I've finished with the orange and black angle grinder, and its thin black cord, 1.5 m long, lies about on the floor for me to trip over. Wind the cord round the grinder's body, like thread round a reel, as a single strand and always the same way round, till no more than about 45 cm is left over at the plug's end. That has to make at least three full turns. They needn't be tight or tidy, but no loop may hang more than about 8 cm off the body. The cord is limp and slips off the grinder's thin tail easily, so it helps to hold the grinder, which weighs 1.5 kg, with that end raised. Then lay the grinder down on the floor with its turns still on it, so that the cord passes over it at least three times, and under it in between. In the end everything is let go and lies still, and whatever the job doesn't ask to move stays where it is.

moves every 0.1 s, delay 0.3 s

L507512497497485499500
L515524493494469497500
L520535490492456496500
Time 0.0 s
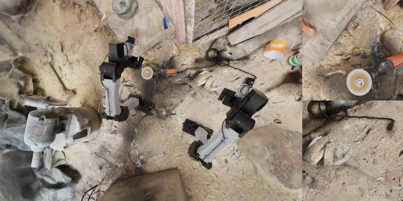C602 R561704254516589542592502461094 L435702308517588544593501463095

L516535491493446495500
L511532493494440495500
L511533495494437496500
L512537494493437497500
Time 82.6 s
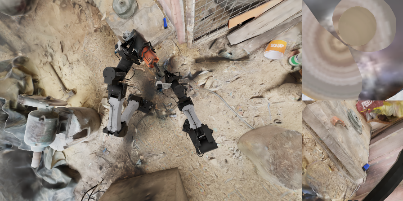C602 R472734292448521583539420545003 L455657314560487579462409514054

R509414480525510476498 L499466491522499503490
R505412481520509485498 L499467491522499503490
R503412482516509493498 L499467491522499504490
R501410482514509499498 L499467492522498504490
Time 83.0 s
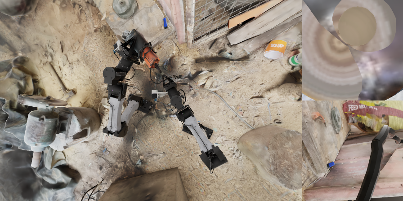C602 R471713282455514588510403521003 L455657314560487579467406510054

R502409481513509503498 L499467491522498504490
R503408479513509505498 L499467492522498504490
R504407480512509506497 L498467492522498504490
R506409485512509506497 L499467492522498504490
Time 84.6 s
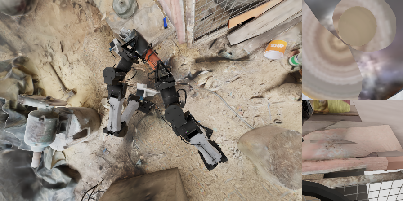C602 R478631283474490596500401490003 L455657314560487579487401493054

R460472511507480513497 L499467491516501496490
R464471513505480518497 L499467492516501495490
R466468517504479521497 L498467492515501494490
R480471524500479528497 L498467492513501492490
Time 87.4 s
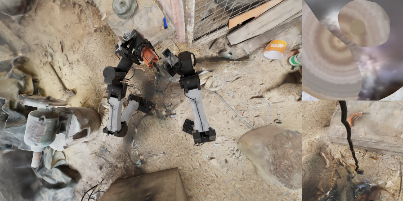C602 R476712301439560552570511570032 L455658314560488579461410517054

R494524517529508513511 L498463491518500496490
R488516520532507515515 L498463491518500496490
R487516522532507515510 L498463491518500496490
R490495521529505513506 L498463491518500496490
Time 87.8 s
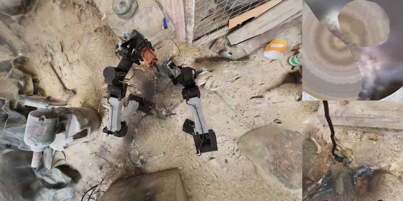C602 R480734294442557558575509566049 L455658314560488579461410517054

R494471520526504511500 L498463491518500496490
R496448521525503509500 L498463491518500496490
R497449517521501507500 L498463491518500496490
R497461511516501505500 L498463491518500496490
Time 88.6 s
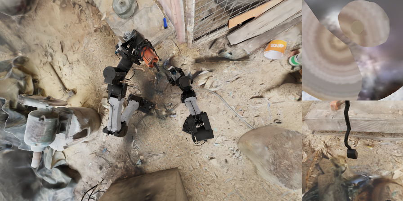C602 R477751297442538572579504561064 L455658314560488579461410517054

R499484503506500502500 L498463491518500496490
R500493502 L498463491518500496490
L498463491518500496490
L498463491518501496490
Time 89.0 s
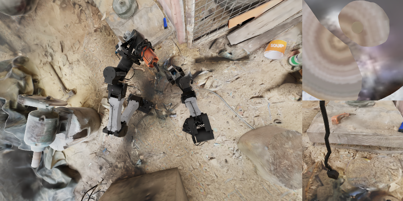C602 R476745298441529575579501561064 L455658314560488579461410517054

R500502500 L498463491518501496490
R500502500 L498463491518501496490
R500502500 L499463490518501496490
R500502500 L499463490518501496490
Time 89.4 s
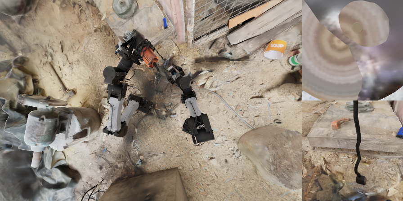C602 R476743299441527576579500561064 L455658314560488579461409516054

R500502500 L498463491518500496490
R500502500 L498463491518500496490
R500502500 L498463491518500496490
L498463491518500495490
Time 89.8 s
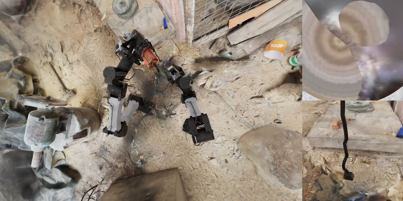C602 R476743299441527576579500561064 L455658314561488579461409517054

L498463491518500495490
L498463491518500496490
L497463491518500496490
L497463491518500496490
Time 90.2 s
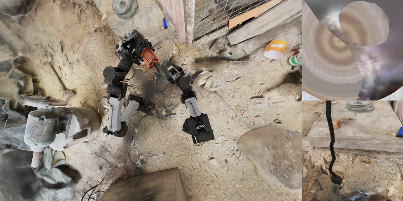C602 R476743299441528576579500561064 L455658314561488578461409517054

L498463491518500496490
L498463491518500496490
L498463492518500496490
L498463492518500495490
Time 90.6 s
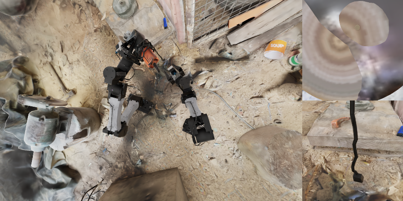C602 R476744299441528576579501561064 L455658314561488578461409517054

L498463492518500495490
L498463491518500496490
L497462491518500496490
L497461491518500496490
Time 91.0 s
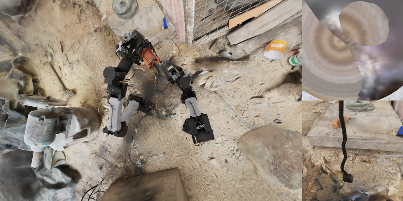C602 R476743299441528576579501561064 L455658314561488578461409517054

L497461491518500495490
L498461491518500495490
L498461491518500496490
L498461491518500496490
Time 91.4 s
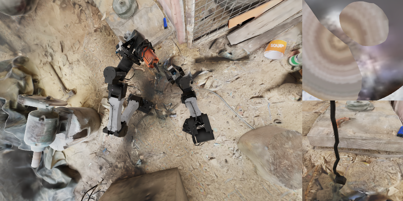C602 R476743299441528576579501561064 L455658314561489578461409517054

L498461491518500495490
L498461490518500495490
L498461491518500496490
L498461491518500496490
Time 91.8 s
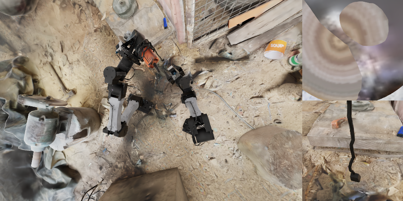C602 R476743299441528576579501561064 L455658314561489578461409517054

L498461491518500495490
L498461491518500495490
L498461491518500496490
L498461491518500496490
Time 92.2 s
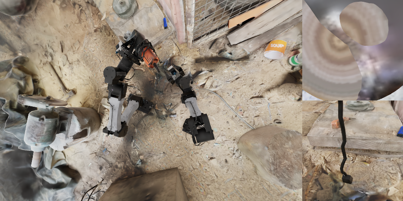C602 R476743299441528576579501561064 L455658314561489578461409517054

L498461491518500496490
L498461491518500496490
L498461491518500496490
L498461491518500496490
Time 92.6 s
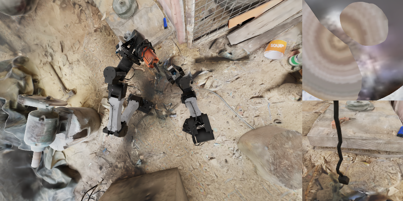C602 R476743299441528576579501561064 L455658314561489578461409517054

L498461491518500496490
L498461491518500496490
L498461491518500496490
L498461491518500496490
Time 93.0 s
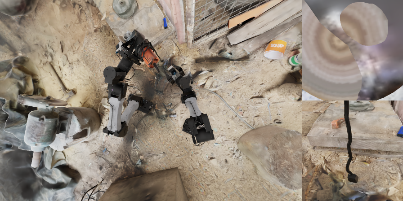C602 R476743299441528576579501561064 L455658314561489578461409517054

L498461491518500495490
L498461491518500495490
L498461491518500496490
L497461491518500496490
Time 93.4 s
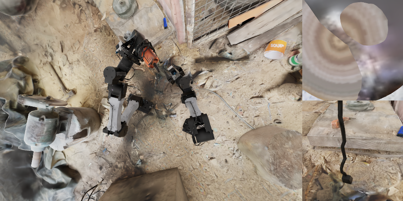C602 R476744299441528576579501561064 L455658314561489578461409517054

L497461491518500496490
L498463491517500496490
L498465492517500496490
L498466492517500496490
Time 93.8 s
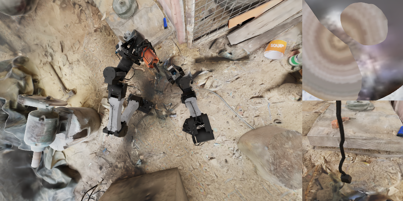C602 R476744299441528576579501561064 L455658314561488578461409516054

L498466492517500496490
L498466492517500496490
L498466492517500496490
L498466492517500496490
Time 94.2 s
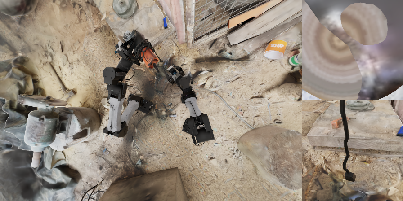C602 R476744299441528576579501561064 L455657313561487578461409516054

L498466492517500496490
L498466492517500496490
L498466492517500496490
L498466492517500496490
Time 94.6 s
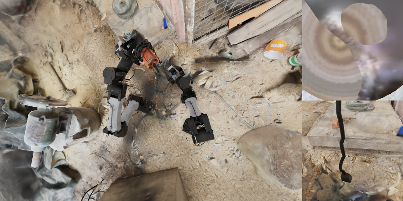C602 R476744299441528576579501561064 L455657313561487578461409516054

L498466492517500496490
L498466492517500496490
L498466492517500496490
L499466492517500496490
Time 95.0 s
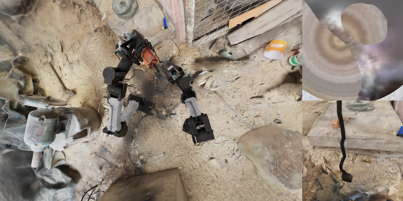C602 R476744299441528576579501561064 L455657313561487578461409516054

L499466492517500496490
L499466492517500496490
L499466492517500496490
L498466492517500496490
L498466492517500496490
L498466492517500496490
L499466492517500496490
R482496511502500502514 L498466492517500496490
R463492522504500503514 L498466492517500496490
R456492530505500504507 L497465492517500496490
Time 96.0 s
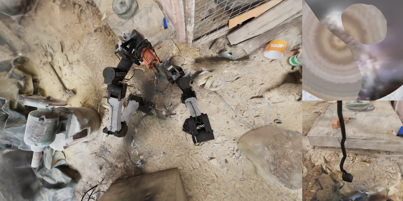C602 R476744299441528576579501561064 L455657313561487578461409516054

R461493532505502504500 L498464491517500496490
R473497533505504503500 L498463491518500496490
R477500534504504503500 L498463491518500496490
R479500530503503502475 L498463491518500496490
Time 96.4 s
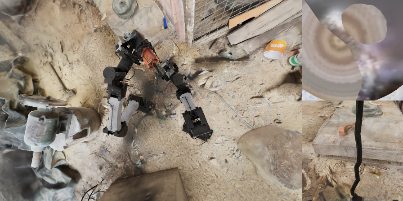C602 R465743305438525574577501564077 L455658314561488578461409516054

R480498527502503502475 L498463491518500496490
R487496517501502501468 L498463491518500496490
R493499509500502500481 L498463491518500496490
R498503502499502499460 L498463491518500496490
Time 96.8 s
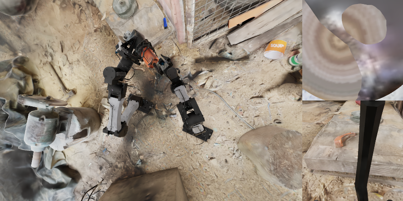C602 R457744316438521576578501563060 L455658314561488578461409516054

R499505500498502499465 L498462491518500496490
R499505499498501499482 L498462491518500496490
R499505499 L498462491518500496490
R498505499 L498462491518500496490
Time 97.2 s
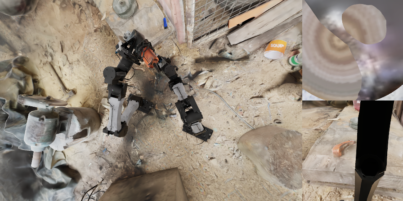C602 R454741320439518577578500562011 L455658314561488578461409517054

R499505499 L498462491518500496490
R498505499 L498462491518500496490
R499505499 L498462491518500496490
R499505499 L498462491518500496490
R500505499 L498462491518500496490
R501505500 L498462491518500495490
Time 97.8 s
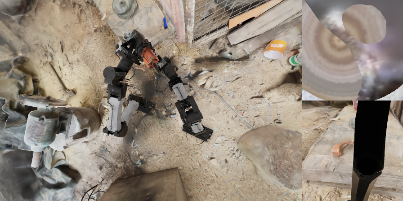C602 R454742320439518577578500562003 L455658314561488578461409517054

R501505500 L498462491518500495490
R500504499 L498462491518500495490
R500504499 L498462491518500495490
R500504499 L498462491518500495490
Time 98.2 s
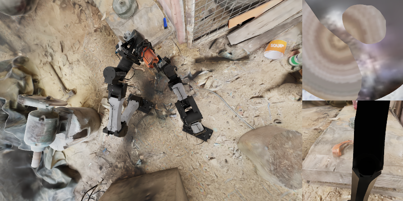C602 R454742320439518577579500562003 L455658314561488578461409516054

R500504499 L498462491518500495490
R500503499 L497461491518500495490
R500503499 L497461490518500495490
R500502499 L498461490518500495490
R500502499 L498461490518500495490
R500502500 L498461490518500495490
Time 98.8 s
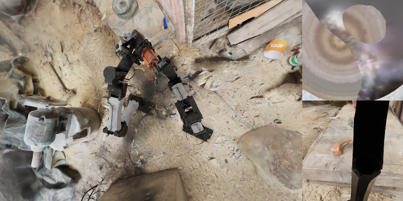C602 R454742320439519577579500562003 L455658314561489579461409517054

R500502499 L497461490518500495490
R500502500 L498461490518500496490
R500502500 L498461490518500496490
R500502500 L498461490518500496490
R500502500 L498461490518500496490
L498460490518500496490
R511497485509499488497 L498460490519500496490
R522492471519498475497 L498460490519500496490
R532488457528497464497 L498459489519500496490
R536480455534496459497 L498457489521500496490
R536475458537496457497 L498456489522500497490
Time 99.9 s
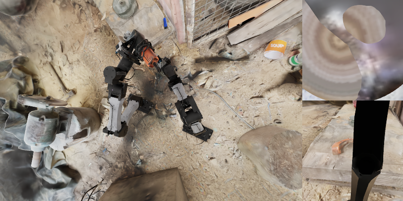C602 R455743318440520577578495562003 L455659314560490579461410518054

R536474460539496456497 L498456489522500497490
R532463461538498456497 L498456489522500498490
R529455463536500456497 L498456489523499498490
R521442466533503458497 L498456489524499499490
